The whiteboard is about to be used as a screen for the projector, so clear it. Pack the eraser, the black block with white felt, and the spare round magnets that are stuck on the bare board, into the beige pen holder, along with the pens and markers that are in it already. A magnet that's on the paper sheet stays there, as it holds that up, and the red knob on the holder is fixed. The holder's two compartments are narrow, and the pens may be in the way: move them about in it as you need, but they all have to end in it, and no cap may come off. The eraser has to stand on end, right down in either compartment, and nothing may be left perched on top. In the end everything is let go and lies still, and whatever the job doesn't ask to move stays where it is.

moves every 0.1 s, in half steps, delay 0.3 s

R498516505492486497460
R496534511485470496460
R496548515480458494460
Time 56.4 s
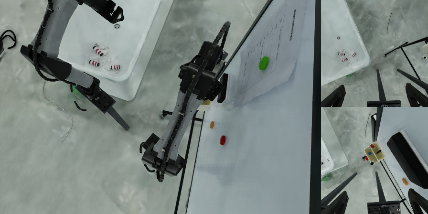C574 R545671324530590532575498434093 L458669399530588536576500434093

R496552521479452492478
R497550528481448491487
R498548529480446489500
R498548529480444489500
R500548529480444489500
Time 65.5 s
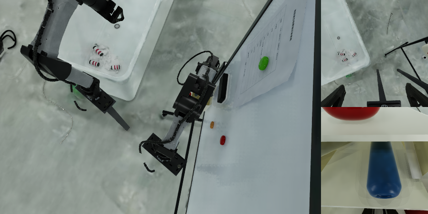C574 R568751340533594487522506597013 L458669399530588536576500434093

R499500494498500501506
hold
hold
hold
R496484500
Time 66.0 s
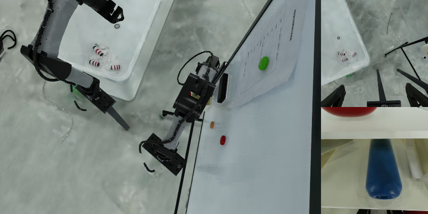C574 R569751340534593487523505597023 L458669399530588536576500434093

R494468501
R490438502
R487408501
R481378482500500496537
R471362456500500489537
R457372410492498482521
R452394374484500474500
R452412355481500471500
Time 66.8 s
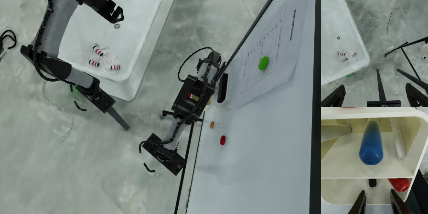C574 R568736340538592492523499597060 L458669399530588536576500434093

R460416356481502467500
R466412360484502465500
R466410362484502464500
R469414363482502464500
R469418363480502465500
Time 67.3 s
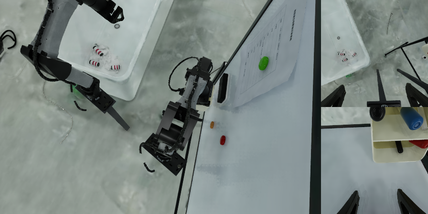C574 R560722320553584490523498597060 L458669399530588536576500434093

R472432374480502470500
R475440386480502474500
R487462416481502482500
R493478440482502488500
R496490458482502495500
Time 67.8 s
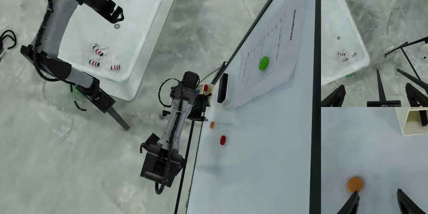C574 R555708301569572489522494597060 L458669399530588536576500434093

R496492467485502496500
R496492471486500498500
R497492473488500497500
R496494477488500499500
R497494484493500499500
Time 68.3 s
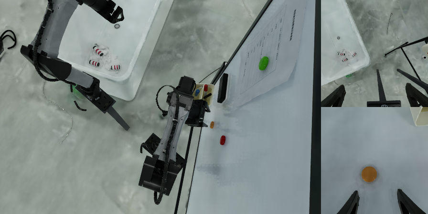C574 R554706296572568485523497597060 L458669399530588536576500434093

R498496490
R498498495
hold
hold
hold
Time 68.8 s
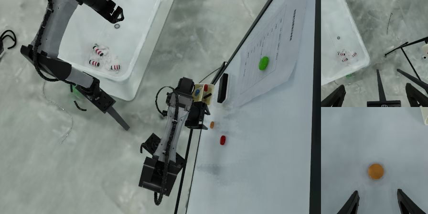C574 R554705294572567482523501597060 L458669399530588536576500434093

hold
R513518499500500500486
R524536496500500500486
R531544497503498501492
R535540504
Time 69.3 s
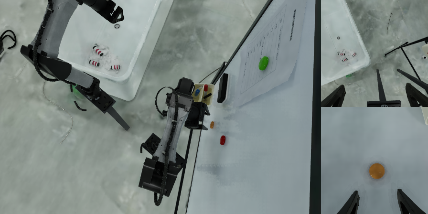C574 R554705294572567482523501597054 L458669399530588536576500434093

R531530515506494499500
R526526519506494499500
R521520517504494500500
R517518514503494501500
R511512515503496503500
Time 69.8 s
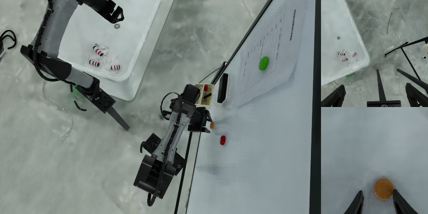C574 R558713290572567480524503597047 L458669399530588536576500434093

R508508512503496503500
R508504512503498503460
R507502510503498501460
R507502510503498501471
R507502510503498501471
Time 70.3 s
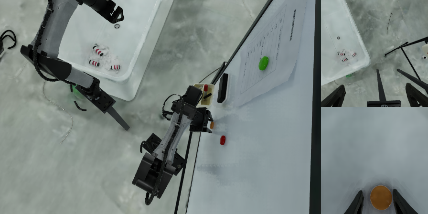C574 R560715291572567481523503597030 L458669399530588536576500434093

R507500510504500500471
R491500515
R476500520504500500490
R464506542507500510490
R456512559508502523490
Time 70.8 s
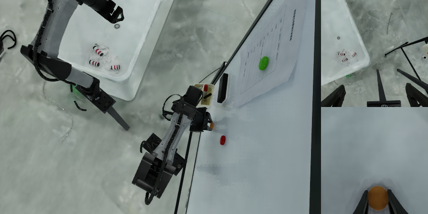C574 R560716291571568481522503597030 L458669399530588536576500434093

R469518573511506534490
R479524580513506543490
R483522560512506536490
R484526562511504539490
R485528568512502541490
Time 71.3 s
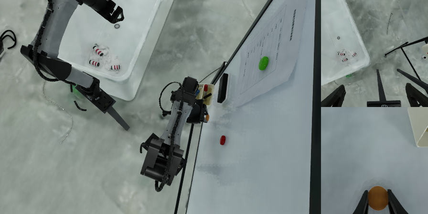C574 R556719305561578485521502598030 L458669399530588536576500434093

R487524565511502539490
R485528570510500537490
R484534573510498537490
R486540581508498538490
R488548580508498533490
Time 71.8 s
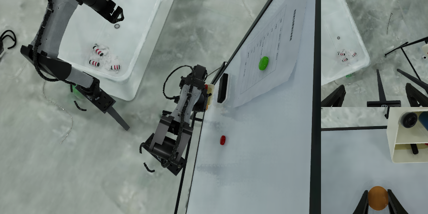C574 R556724316545589488523501597030 L458669399530588536576500434093

R489552577509498529490
R487548563506498524490
R488558547506500517490
R488568536504500514490
R488554523503500512490
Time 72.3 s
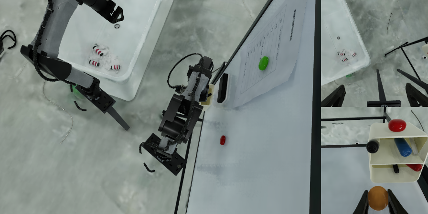C574 R556736331528595492522502597030 L458669399530588536576500434093

R486554513502500510490
R485554505501500508490
R486558508501500506490
R488556512499500507490
R490544513
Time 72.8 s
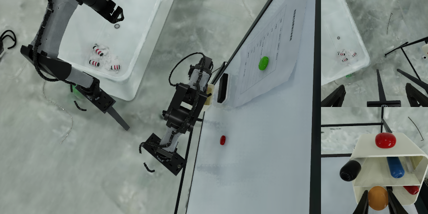C574 R556746335526596494522500598030 L458669399530588536576500434093

R498536510
R501532508
R501524508
R502518505
R502516504
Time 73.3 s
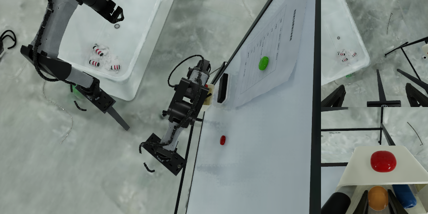C574 R554753338522597495521500598030 L458669399530588536576500434093

R502516504
R502518504
R501518502
R500512500
R499506498
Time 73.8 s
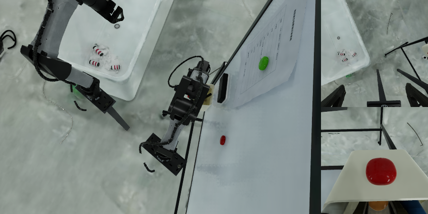C574 R555757339522597495521500598030 L458669399530588536576500434093

hold
hold
R498502496
R498502496
hold
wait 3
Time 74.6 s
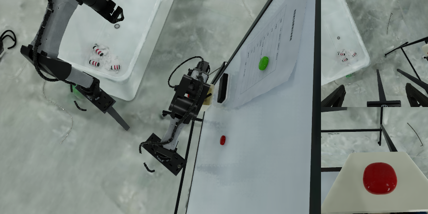C574 R555758339522597495521501598030 L458669399530588536576500434093

hold
hold
R502498499499500498514
R502498499499500498508
R502500499499500498507
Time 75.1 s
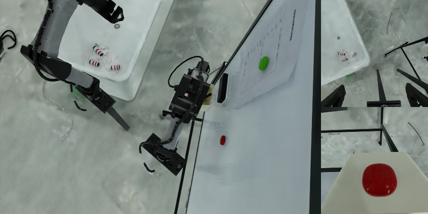C574 R555758339522597494522501597031 L458669399530588536576500434093

hold
hold
hold
hold
R497486499 L525504513500496489486
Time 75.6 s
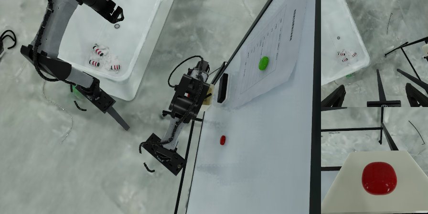C574 R555758339523597493523501597038 L458669399530588536576500434093

R496470500 L553506526500494480486
R494448501 L579510535499492470492
R495428502 L596512538497492464500
R494418505 L596510538496490462500
R488412503507500501500 L599504535497490460500
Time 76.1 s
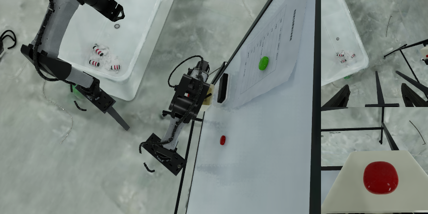C574 R555757338523597491523503597038 L463670401535586536577496436080

R482416495506500504500 L602500531496490458500
R478424490506500504500 L599500526495492459500
R478430490508500503500 L598498522493494459500
R475436489510500502500 L593498517492496462500
R473448475515502500500 L599498510489496461500
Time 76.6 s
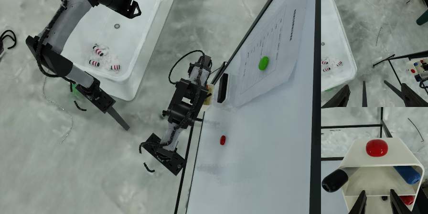C574 R555743338525596493523501597038 L481673406552578536577476441080

R469460459523502496500 L604498506487498457500
R468472453523502496500 L596498503486498460500
R471480460528502494500 L598496498486500458500
R478484470533502492500 L602494492484500459500
R480490476532502492500 L594494489485502461500
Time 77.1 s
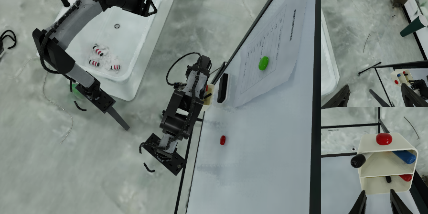C574 R552736330528596498524495597038 L496675407565569532572458445080

R483490477531502491500 L594494484483504462500
R485490481533502490500 L594494480480504461500
R486492482532502492500 L585492479482506464500
R486492482532502492500 L585492469479508463500
R486490484532502492500 L585490464477508462500
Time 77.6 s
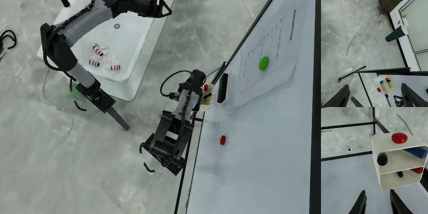C574 R548736321534594510524481595038 L512676404578558524561438450080

R487494486528500494500 L576490464479508468500
R486492484528500494500 L577492457476512467500
R487494486530500493500 L577490452476514467500
R487494486528500494500 L570492451477512469500
R488494483526500495500 L569492443474516470500
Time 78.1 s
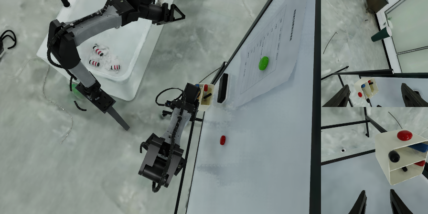C574 R545736314540589523522466591038 L527678396589544512545421459080

R489494485526500495500 L566490437471516469500
R490496487523500496500 L555490447477516473500
R488498488523500496500 L554492439475518474500
R487498486523498496500 L551492433473520475500
R486500484521498497500 L547492433474518477500
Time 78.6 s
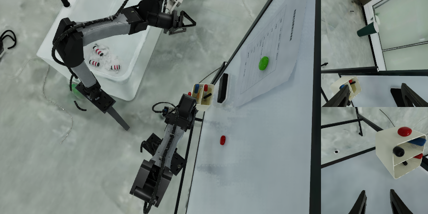C574 R543735308545583533522454586038 L538679385595532498530409470080

R485500485519498498500 L543494426472522477500
R483502486514496498500 L541492420472522477500
R483508486511496500500 L535492427474522481500
R484508489512496501500 L532492420474524481500
R487508490510498502500 L530492416472524482500
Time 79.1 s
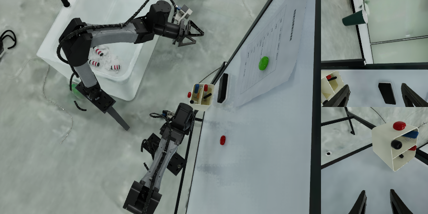C574 R542734304550576541520444580038 L546680371596520482517403484080

R489506494510496502500 L526494421475524483500
R488506499508496503500 L523496415474526485500
R490504502508496503500 L520496419475524487500
R490504507505494502500 L518496422477522488500
R491502509507494501500 L514496433483520490500
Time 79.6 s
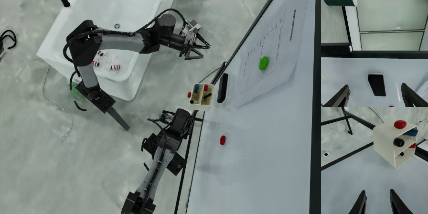C574 R541735301551574543520441578038 L552681356594509467509400499080

R492502510508494503500 L513496446485516491500
R493502510508494503500 L512496459488512492500
R494500511507496501500 L512498464490510493500
R496498511504496500500 L512500468493508494500
R498496510 L511498471496508495500
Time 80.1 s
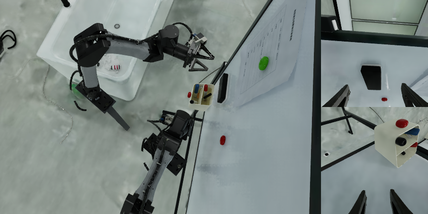C574 R541735301551574544520441578038 L554681346591502458506401509080

R501496506 L511496475496508495500
R501496506 L511494480498506495500
L513492479498506495500
L514488478499506492500
L513486481499504492500
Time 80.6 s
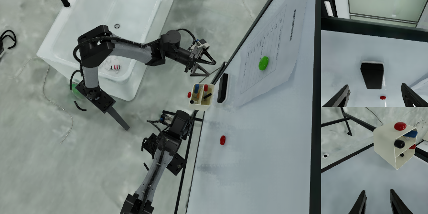C574 R540735301550574546519439577038 L556683341589501454507401513080

L510484487500504491500
L507484492501502493500
L506484495501502493500
L506484495501502493500
L506486495501502493500
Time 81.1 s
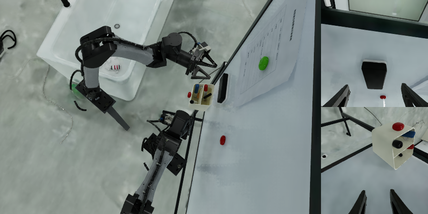C574 R540735302550573546519439577038 L556683339588500453507401514080

L506488495501502493500
L505494496
L503498497
hold
hold
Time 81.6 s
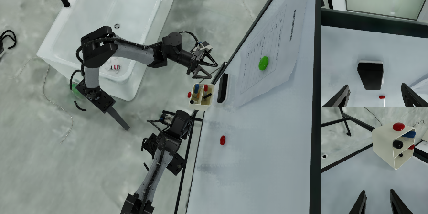C574 R540735302550574546519439577038 L557681339588497452504401514080

hold
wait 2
L517510488
L531518477496500502500
L544520471
L548518474
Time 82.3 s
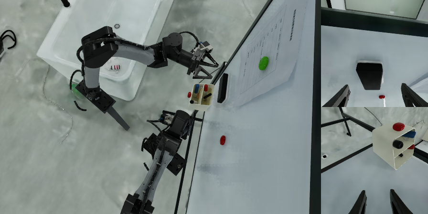C574 R540735302550574546519439577038 L559681337587497451504401514080

L542506486498494501500
L536498493498492501500
L528500498499492503500
L522506501498494505500
L515514504499494507500
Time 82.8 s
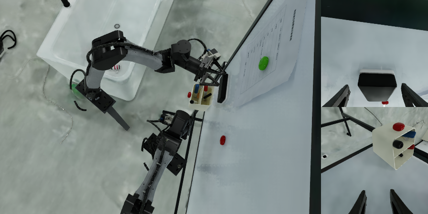C574 R540735302550574546519439577038 L567682331586495449503401515080

L510516507499494507500
L506516508499494507460
L505514506499496507460
L505514506498496505460
L505514506500496504460
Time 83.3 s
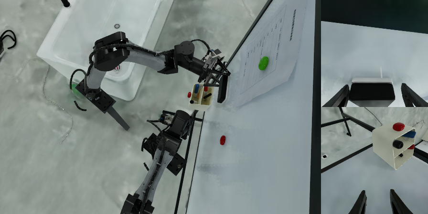C574 R540735302550574546519439577038 L568682330587495450503401515061

L505512506500496504460
L505512506500496504460
L487514510502496504490
L471514513503496503490
L455522518520496500490
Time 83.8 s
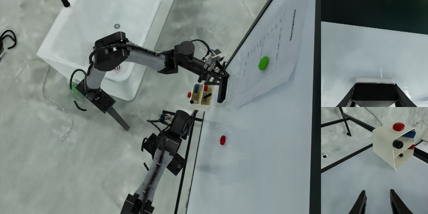C574 R540735302550574546519439577038 L568682330587495450503401515053

L440516518534498493490
L438488513549504482490
L444462512556506473490
L452460506559508471490
L459476501560508473490
L462490499562508477490
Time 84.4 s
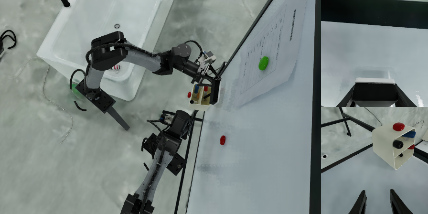C574 R540735302550574546519439577038 L562692334588507454507400499053

L464494503562506477490
L467492504562506477490
L468486506561504475490
L473484508561504475490
L473486508561504475490
